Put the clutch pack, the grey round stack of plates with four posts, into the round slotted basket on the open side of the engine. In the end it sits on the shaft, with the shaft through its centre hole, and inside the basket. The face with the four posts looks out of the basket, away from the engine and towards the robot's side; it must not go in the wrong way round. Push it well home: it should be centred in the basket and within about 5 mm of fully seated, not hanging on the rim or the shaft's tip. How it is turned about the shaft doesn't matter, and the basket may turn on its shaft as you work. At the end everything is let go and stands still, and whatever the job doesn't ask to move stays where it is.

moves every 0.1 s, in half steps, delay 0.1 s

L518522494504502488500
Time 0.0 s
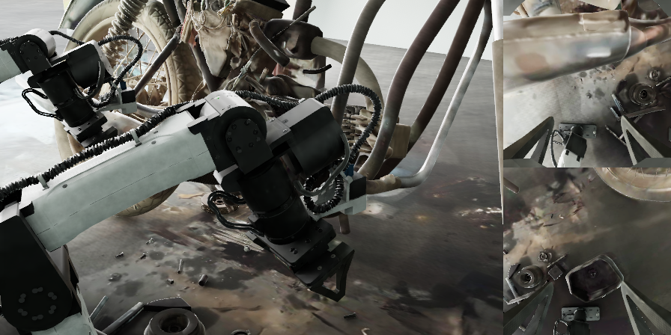C523 R520598402540588524551500414094 L428600513536589527556502417094

L535542485512504476500
L551556477517504465500
L564542477521500455500
L566522488519492454500
L570520492520488452500
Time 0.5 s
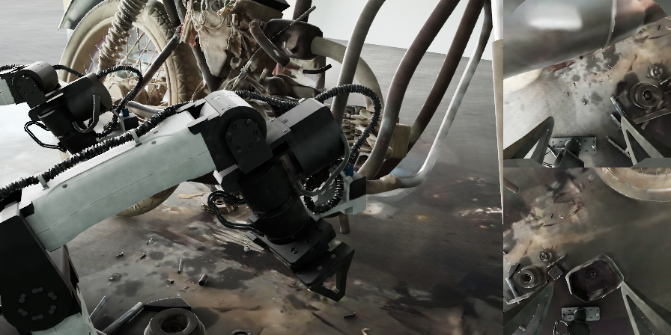C523 R520598402540588524551500414094 L433614506547583529549503413094

L570524492521486451500
L563526491520486452500
L559526496521482451500
L561526500521478448500
L552520503519480451500
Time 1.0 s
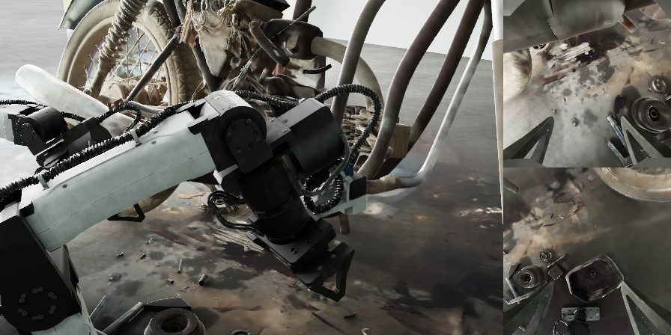C523 R520598402540588524551500414094 L442628502560569540550506414094

L552522508520476452500
L556526514521472451500
L546520513518476458500
L544520522517472460500
L549516529518468455500
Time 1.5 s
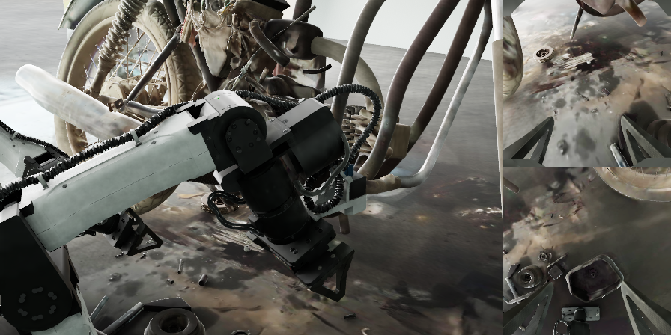C523 R520598402540588524551500414094 L449640503566552553559508420094

L540508524514474463500
L537514537516470467500
L542506546516468464500
L533504542514472473500
L533508549514472476500
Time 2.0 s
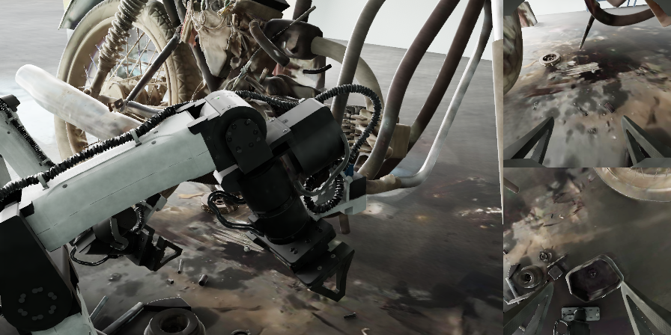C523 R520598402540588524551500414094 L456650509563539567571507430094

L539500557517470472500
L531502551515474478500
L532502556516476480500
L536492557517476475500
L533496549515478481500
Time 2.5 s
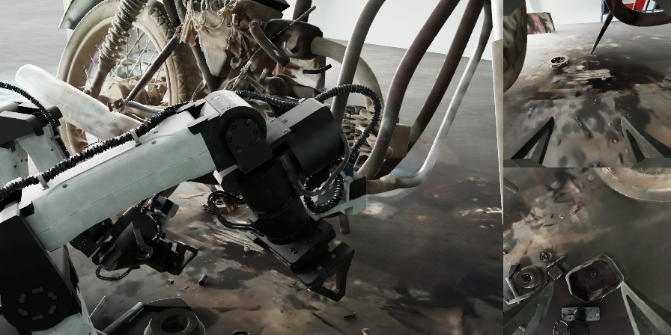C523 R520598402540588524551500414094 L463656519555529579581506441094

L531492551515480481500
L538478543515484478500
L536482541515484478500
L528484535514486483500
L523482529512490484500
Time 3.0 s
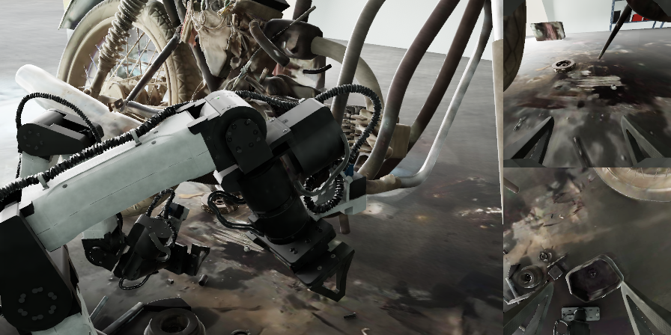C523 R520598402540588524551500414094 L467659526551521584585505447094

L521482525511492486500
L517486524510492487500
L517488521509492489500
L515490520507494491500
L513492518507494491500
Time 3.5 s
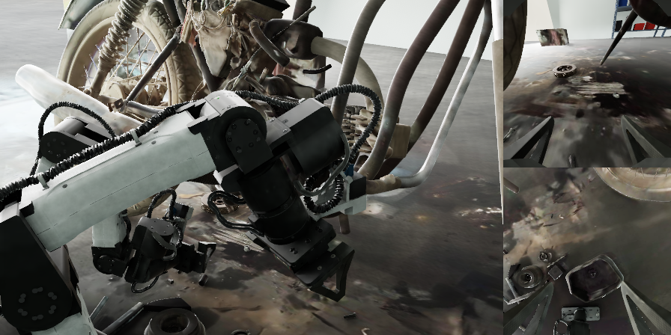C523 R520598402540588524551500414094 L470659530549515586586503450094

L513494518508494493500
L511494512507496495500
L509490507505496494500
L506490505504496495500
L506494505
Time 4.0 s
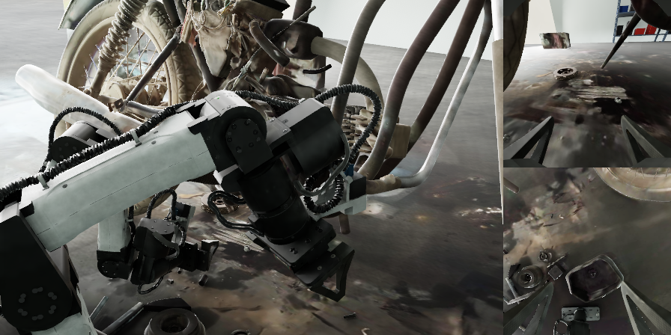C523 R520598402540588524551500414094 L471658532549511587587502451094

L505498504
L505498504
L502500504
L499498504
L498500503
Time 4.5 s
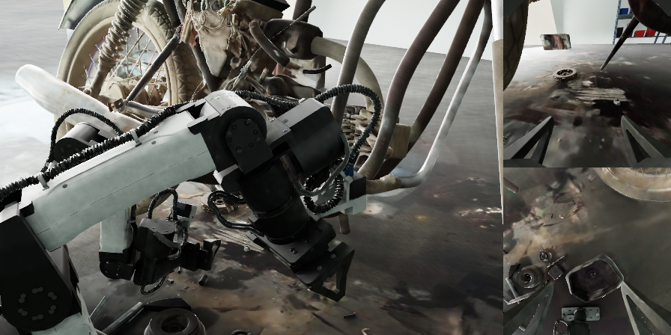C523 R520598402540588524551500414094 L472658532548510587588502452094

hold
hold
hold
hold
L527498498498502496500
L551498497498504493500
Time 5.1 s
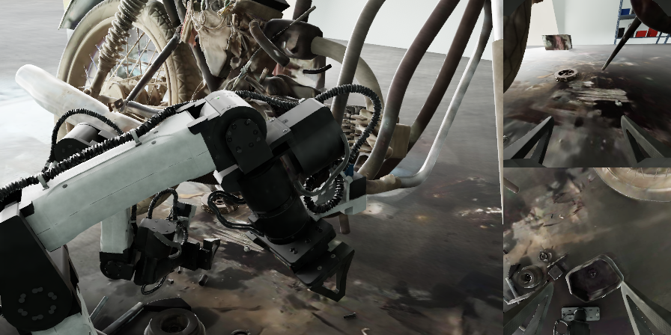C523 R520598402540588524551500414094 L472658532547509588588502453094

L575500496497506495500
L583510495497508500500
L572518493498508506500
L576526491497510510500
L580532490497512513500
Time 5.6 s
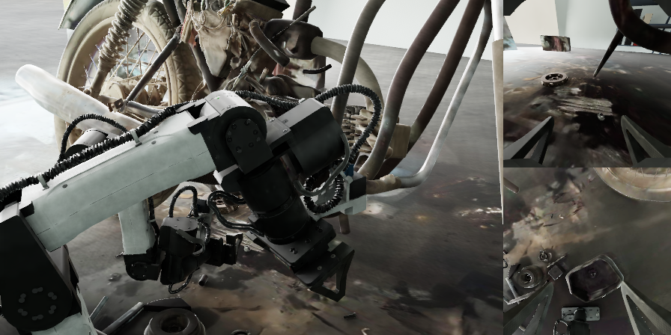C523 R520598402540588524551500414094 L487656533547506588588495453094

L584534488497514513500
L588534486499516514500
L588536483499516517500
L588532483499516517500
L590528480500516516500
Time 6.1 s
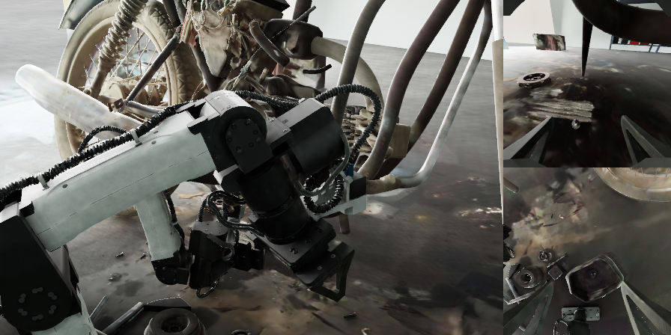C523 R520598402540588524551500414094 L503658531549507587587495451094

L591524475500516516500
L589524471502516517500
L589522466502518517500
L591524463502520517500
L586524459502522517500
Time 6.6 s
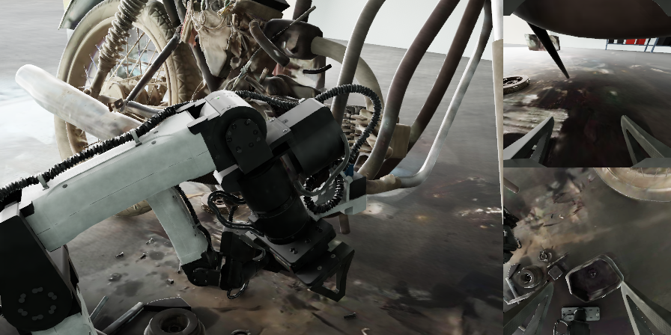C523 R520598402540588524551500414094 L522658530552506585585496448094

L590526451501524518500
L590528444501524518500
L581528447499522517500
L580532448499522517500
L583534451501522518500
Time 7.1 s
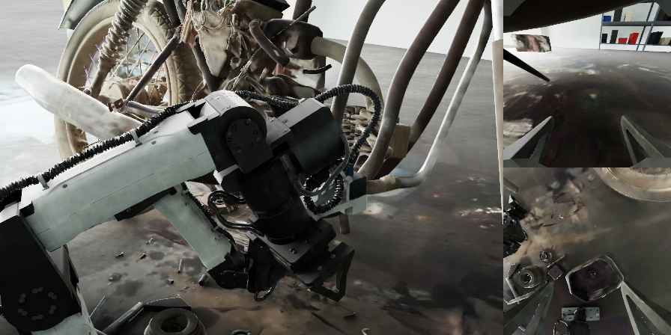C523 R520598402540588524551500414094 L535658525557506582582497443094

L583536464501518518500
L575536473499516520500
L555538495498508522500
L540542517500500523500
L518542545498490522500
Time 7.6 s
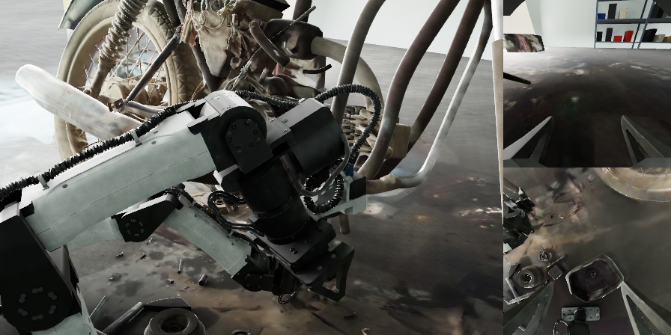C523 R520598402540588524551500414094 L549659523559508580581499441094

L499542568497482520500
L489540565498482519500
L475528573497474513500
L467522571497470508500
L467522558497474508500
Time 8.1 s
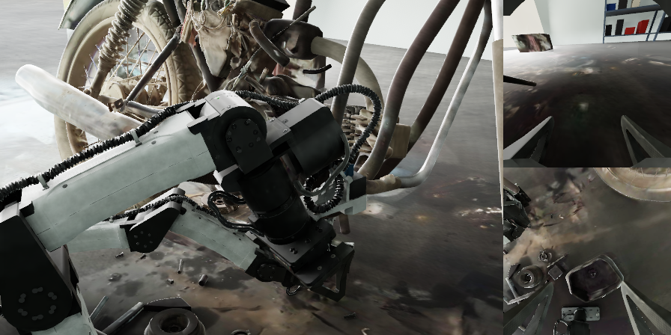C523 R520598402540588524551500414094 L548661537547511587588505452094

L463522550496472505500
L461518543498474503500
L460516540497474500500
L465520534499478502500
L467518525499480502500
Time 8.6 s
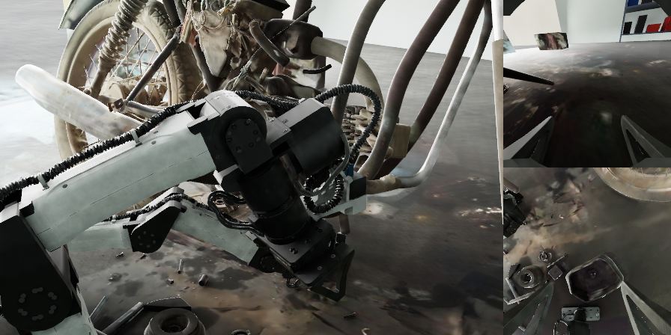C523 R520598402540588524551500414094 L542662546533511594594505466094

L472516516498482499500
L476516511498486499500
L477516510498486499500
L477516510498488499500
L477518513499486502500
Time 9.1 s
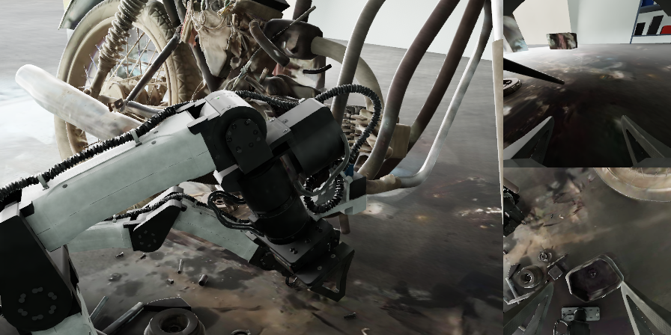C523 R520598402540588524551500414094 L538662548525510596597502475094

L477518513499488502500
L483516509499490502500
L486518504498494503500
L492518501
L493516499
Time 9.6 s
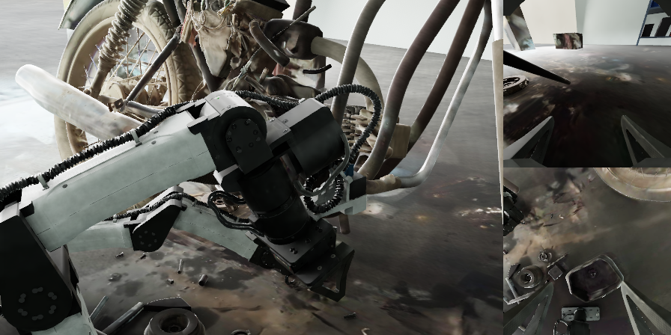C523 R520598402540588524551500414094 L536662550520510597598501479094

L494514498
L496514499
L496512499
L498508499
L498506499
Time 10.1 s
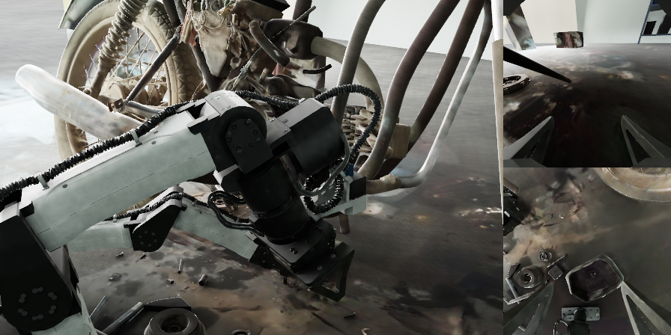C523 R520598402540588524551500414094 L535663550520511597598503480094

L500504500
hold
hold
hold
hold
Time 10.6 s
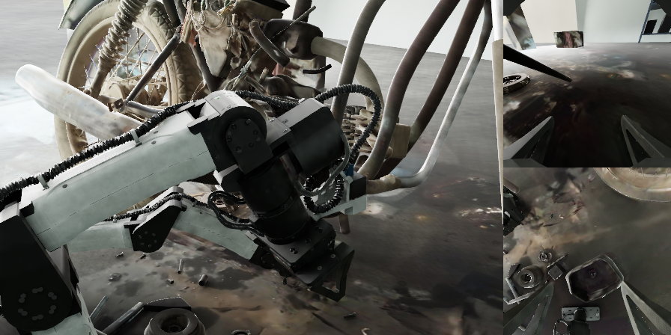C523 R520598402540588524551500414094 L535664550519511597598503480094

hold
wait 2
L496498505500498500490
L491500511500496500490
L484502520497494500480
L478504528497492500485
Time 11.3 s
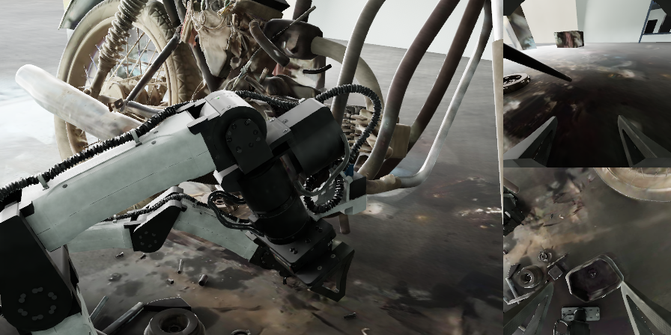C523 R520598402540588524551500414094 L534664551518511598598502481075

L471506533494490501478
L467504535493488502485
L465498534495488503478
L465498534493488505485
L464498535492488504487
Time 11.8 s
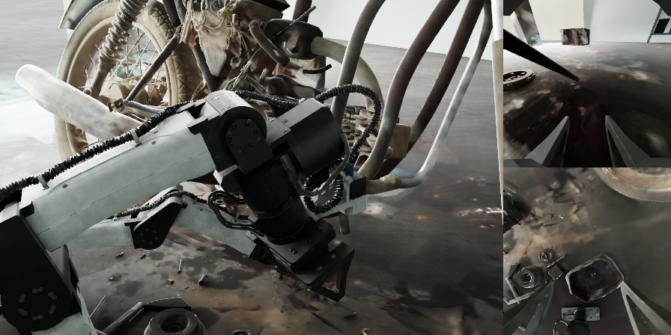C523 R520598402540588524551500414094 L530666557511513599599500489042

L464498535492488504494
L463498534493486502500
L461498533493486502500
L460498527494486501500
L462498519496486499500
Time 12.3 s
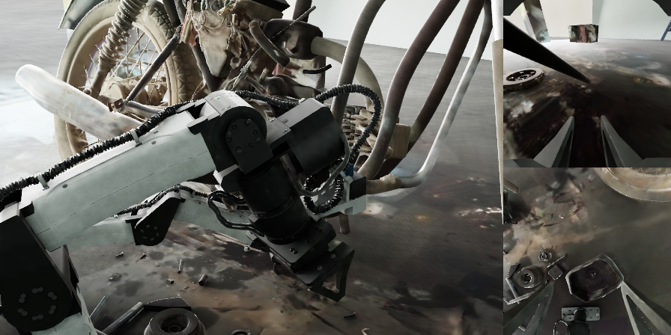C523 R520598402540588524551500414094 L524666563504516599600500496038

L461498510498486499500
L461498507501486498500
L455504505503486500500
L454500507503484500500
L451496507504484498500
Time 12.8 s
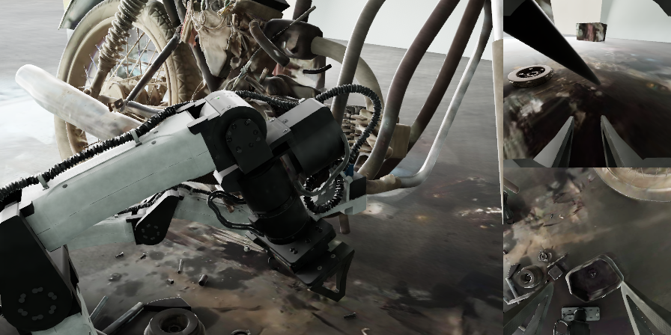C523 R520598402540588524551500414094 L519666564497516599600496504038

L452494505502486497500
L453492508505486494500
L453494508503486490500
L451496517503486487500
L449496523502486488500
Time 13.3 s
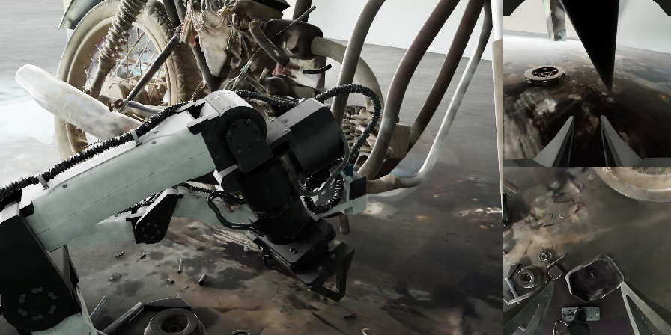C523 R520598402540588524551500414094 L513664565490512599598487512038

L446500529499486494500
L443502539497486498500
L438504545495486506510
L433506552493484512510
L431510555489484520520
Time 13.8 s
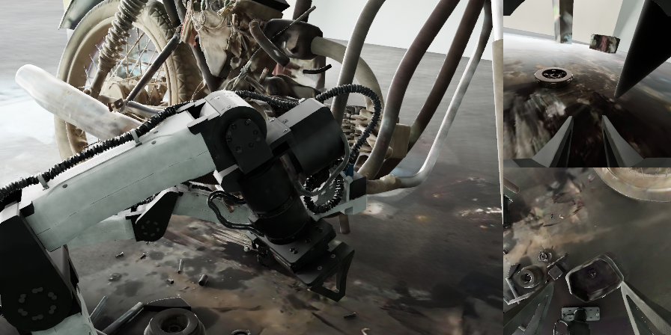C523 R520598402540588524551500414094 L508663566485509599597484516046

L432512553487486523515
L446514539484490526523
L451514533484492526515
L460512524485494522522
L468508518488494518515
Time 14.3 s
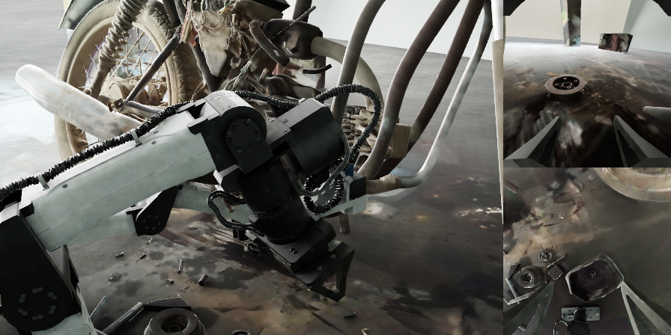C523 R520598402540588524551500414094 L498664576475510596597494525080

L467506519490494515513
L468504521492494514506
L467508525493492509500
L462508531493492509500
L461508533492490507500
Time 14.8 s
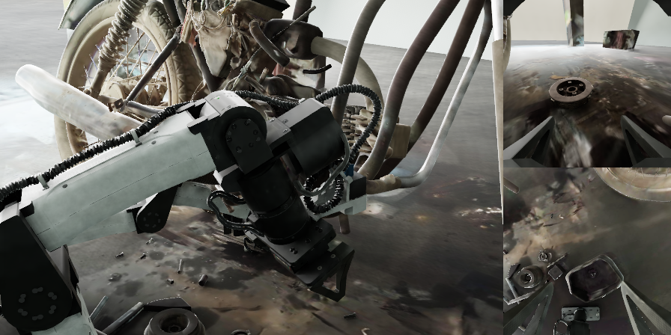C523 R520598402540588524551500414094 L493664580471510595596498529093

L462508529492492507500
L471508518491494508500
L473508512491496508500
L478504508492496507500
L478504508492496507500
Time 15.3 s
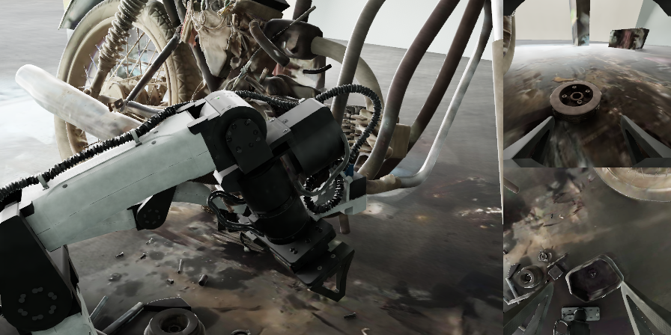C523 R520598402540588524551500414094 L489665585467511594594499534093

L477502510491496505500
L476502511491496505500
L477502510492496504500
L478502508490496503500
L481502505490496503500
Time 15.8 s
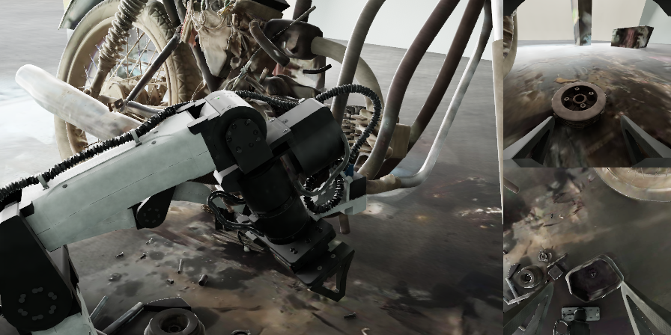C523 R520598402540588524551500414094 L487665587465511593594500535093

L483502505490498503500
L485502503492498501500
L489500501492498501500
L489500501492498501500
L489500501492498501500
L489500501492498501500
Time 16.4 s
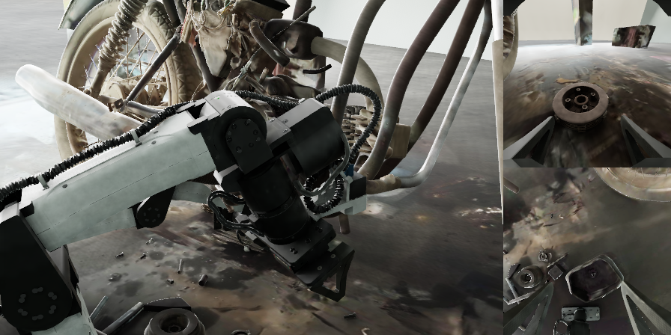C523 R520598402540588524551500414094 L486665588464512593593500536093

L492500501493498502500
L494500498493500502500
L497498498
L500496497
L500496497
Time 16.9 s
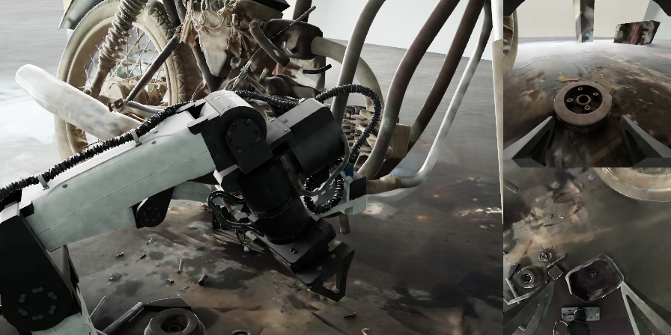C523 R520598402540588524551500414094 L485666588463515592593500537093

L500496497
L501496498
L503498500
L503498500
L503498500
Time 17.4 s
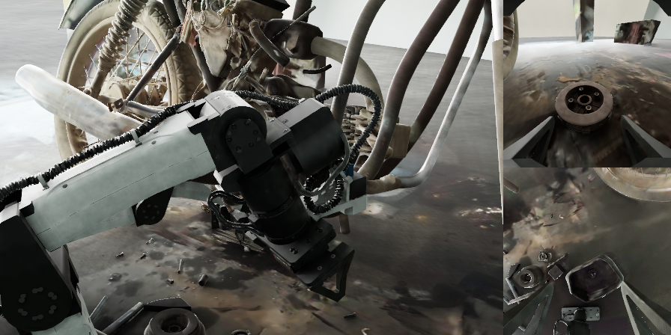C523 R520598402540588524551500414094 L484666588463515592593501537093

hold
hold
hold
hold
L496500505
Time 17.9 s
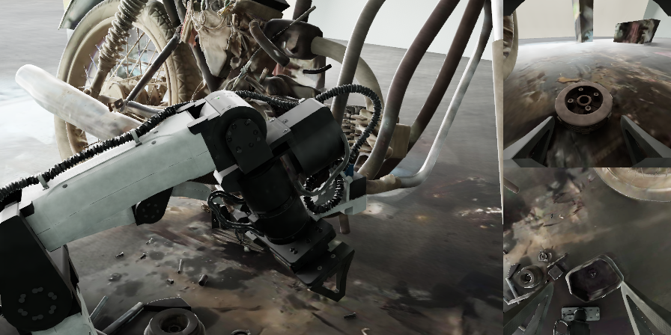C523 R520598402540588524551500414094 L485666588463515592593502537093

L494500508501498498500
L492498514500496500500
L488498518
L488498518
L485498522500494500500
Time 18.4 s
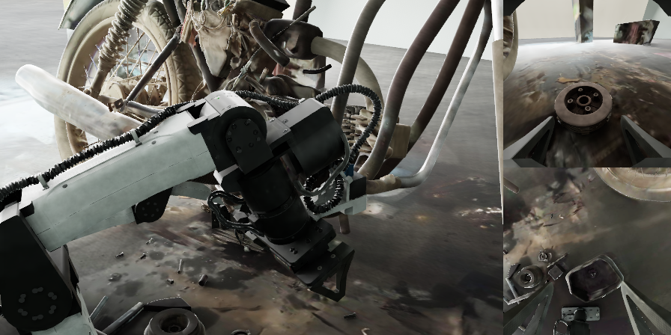C523 R520598402540588524551500414094 L485666588464515592593502537093

L482500526500492500500
L482500526500492500500
L482502526501492498500
L483516515
L483518515
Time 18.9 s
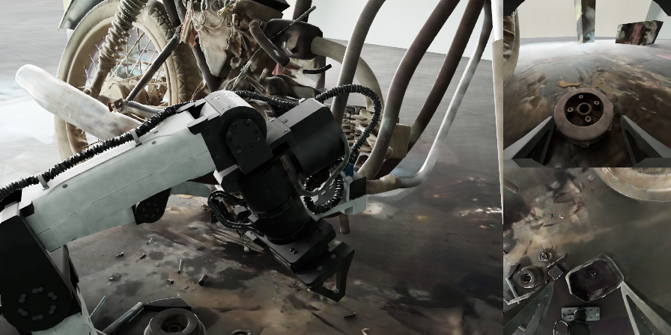C523 R520598402540588524551500414094 L483663591462515591592502539093

L485518516
L486518514
L494506511504496495500
L498502506502498497494
L498500506502498497494
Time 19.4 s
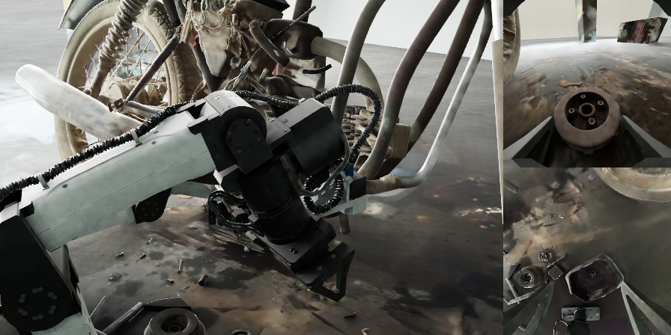C523 R520598402540588524551500414094 L481665592460515590592504540092

L498500506502498497488
L499500504502498497488
L499500504502498497494
L499500504502498497494
L499500504502498497494
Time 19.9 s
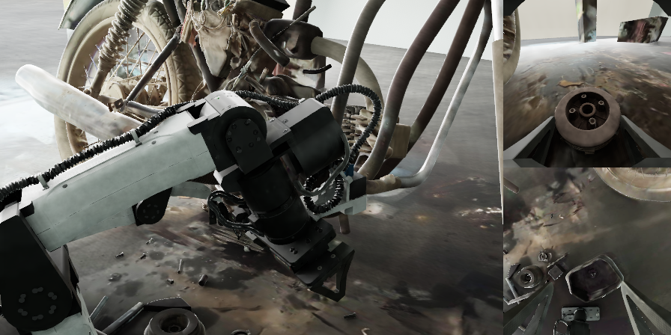C523 R520598402540588524551500414094 L482665592460515590592504540090

L498500503502498497504
L498500503
L498500503
L498500503
hold
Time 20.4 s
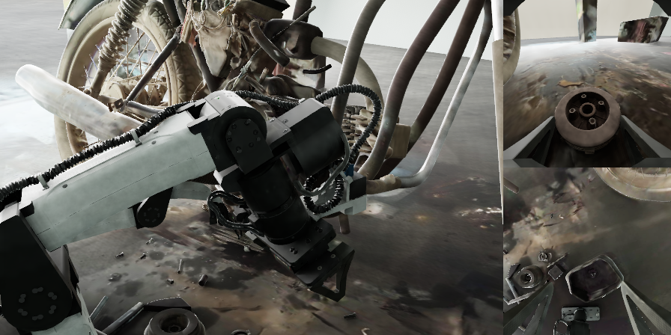C523 R520598402540588524551500414094 L482665593460515590591504540090

hold
hold
hold
hold
hold
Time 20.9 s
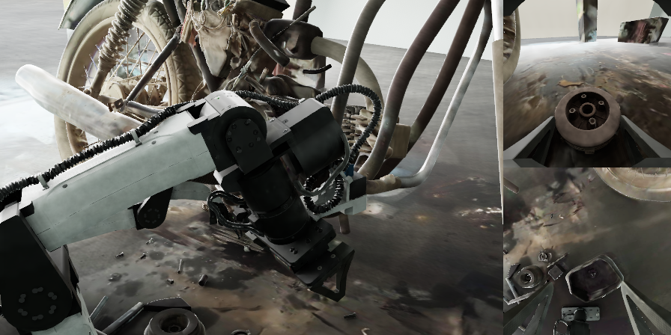C523 R520598402540588524551500414094 L482665593460515590591503540090

hold
L502500497
L507500495500502500500
L513498487502504501500
L519498479502506501500
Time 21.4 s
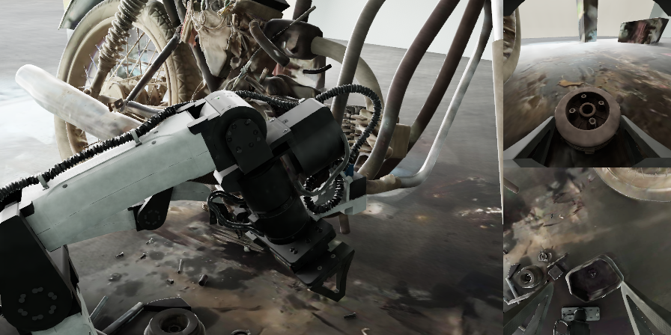C523 R520598402540588524551500414094 L482665593460515590591502541090

L528496471502508501500
L534496463502512504500
L541494456503512502500
L545494449505514504500
L553492440506516505500
L559492432506518505500
L560492428505520504500
L556490427505520504500
L552490429503518502500
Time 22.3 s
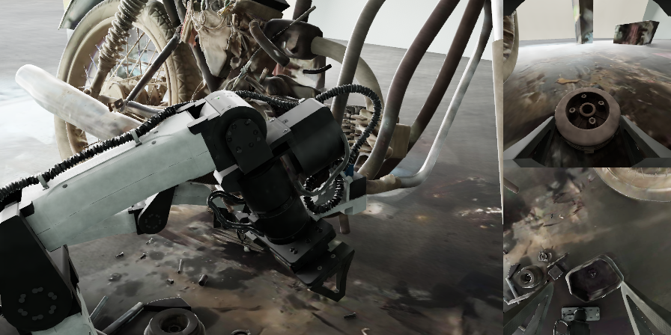C523 R520598402540588524551500414094 L488665585466513593594501534085

L545492431502516504504
L537492437502516507500
L500500500500500500504
L500500500500500500504
L502498497
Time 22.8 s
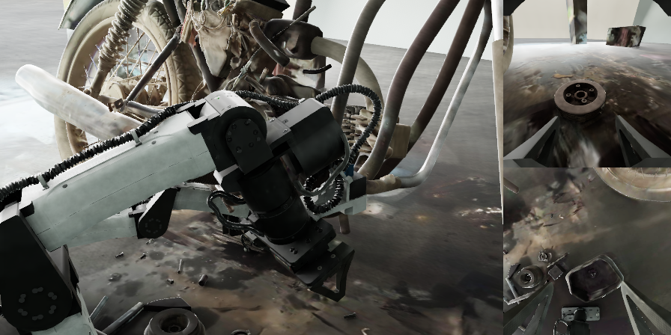C523 R520598402540588524551500414094 L491665582469512594595498532076

L509500489499502502504
L515500481498506503500
L516500480496506502504
L515502478496506505504
L515502478496506505504
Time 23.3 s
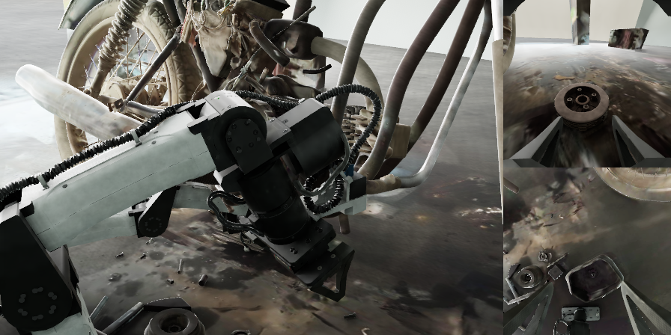C523 R520598402540588524551500414094 L490665583468512594594496533067

L511502483496504505504
L510502485496504505504
L508502486496504505504
L506502489496502505504
L501502496496502505504
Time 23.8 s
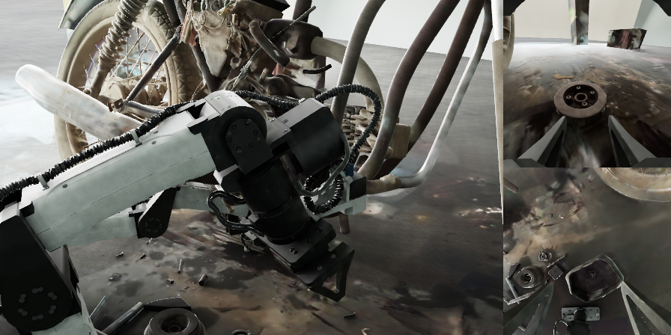C523 R520598402540588524551500414094 L491665581469512594595496531056

L497502500498500503504
L498502503498500503504
L498500503498500503504
L498500503499500502504
L498498503500500500504
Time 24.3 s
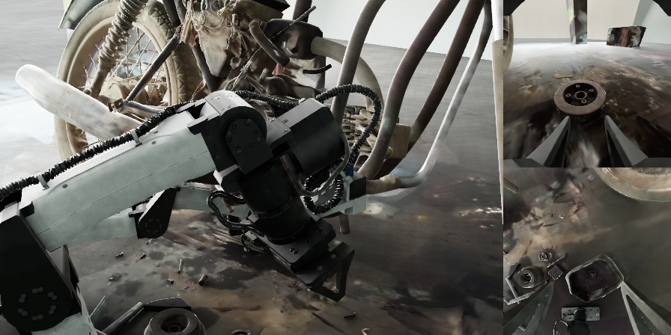C523 R520598402540588524551500414094 L491666581469513594595500531046

L498496503501498496504
L499496502501498496504
L500498503501500496504
L500496503501500496504
L500496503501500496504
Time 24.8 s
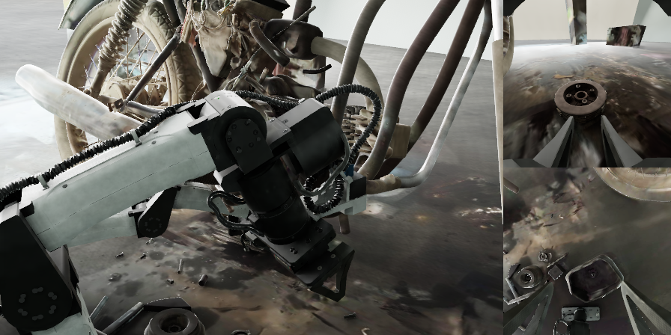C523 R520598402540588524551500414094 L491666581469512594595501531036

L500498500501500496504
L503498500501500496504
L503498500501500496504
L502498501501500496504
L502498501500500497504
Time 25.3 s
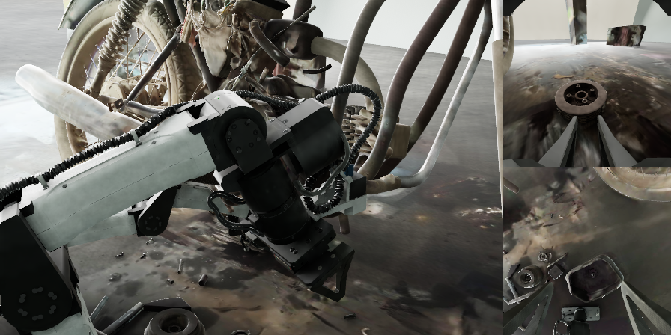C523 R520598402540588524551500414094 L491666581469513594595500531026

L502498501500500497504
L503498500500500497504
L503498500501500498504
L500498500500500500504
L500498500500500500504
